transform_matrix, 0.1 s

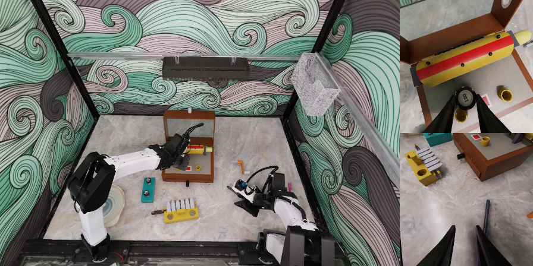R 189 -221 59, 32 65 -69, 89 -45 -1, 34. L 364 24 90, 52 -20 -83, -38 -92 -2, 38. Camera -172 -52 900, 66 0 -75, 0 -100 1
right matrix: 0.319 0.891 0.324 0.189 0.613 -0.454 0.646 -0.221 0.723 -0.007 -0.691 0.059; gripper: 0.034
left matrix: 0.762 -0.385 0.520 0.364 -0.330 -0.923 -0.200 0.024 0.557 -0.019 -0.830 0.090; gripper: 0.038

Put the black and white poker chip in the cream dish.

right matrix: 0.256 0.929 0.266 0.181 0.588 -0.368 0.720 -0.186 0.767 -0.028 -0.640 0.062
left matrix: 0.736 -0.411 0.538 0.353 -0.339 -0.911 -0.233 0.037 0.586 -0.010 -0.810 0.135; gripper: 0.031
